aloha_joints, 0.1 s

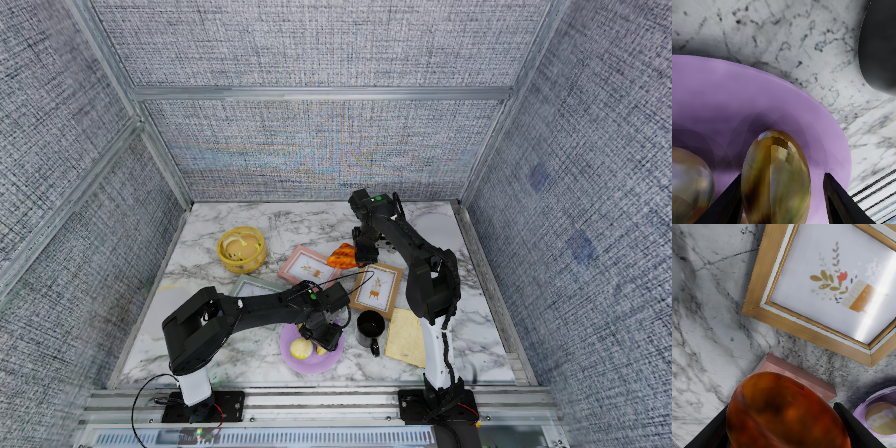R joints 23 122 113 -75 -6 109, 396 -122 123, 6 12 -99, -100 -6 -6, 72. L joints -59 107 68 -45 11 -28, 156 -13 30, -9 -20 -98, -52 -83 22, 54. Camera -129 -41 896, 65 0 -76, -1 -100 0
[-1.029, 1.862, 1.190, -0.783, 0.187, -0.480, 0.57, 0.401, 2.132, 1.976, -1.315, -0.097, 1.911, 0.76]

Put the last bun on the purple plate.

[-1.027, 1.829, 1.227, -0.852, 0.186, -0.478, 0.57, 0.401, 2.132, 1.976, -1.315, -0.097, 1.911, 0.42]
